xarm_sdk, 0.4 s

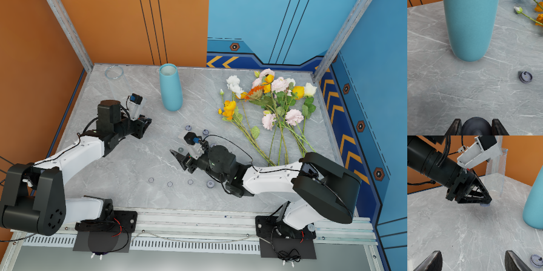R 219 66 161, 56 81 -17, 82 -57 3, 59. L 349 206 115, 70 -42 -57, -46 -88 7, 29. Camera -139 -12 837, 51 0 -86, 3 -100 2
right.set_servo_cartesian([219.2, 66.0, 161.1, 170.4, -80.2, 64.8])
right.set_gripper_position(536)
left.set_servo_cartesian([348.6, 205.6, 114.9, 172.9, -54.7, -21.8])
left.set_gripper_position(260)

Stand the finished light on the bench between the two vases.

right.set_servo_cartesian([219.6, 59.8, 138.0, 176.9, -76.2, 58.1])
right.set_gripper_position(538)
left.set_servo_cartesian([385.1, 222.6, 105.8, 176.3, -56.3, -6.4])
left.set_gripper_position(144)
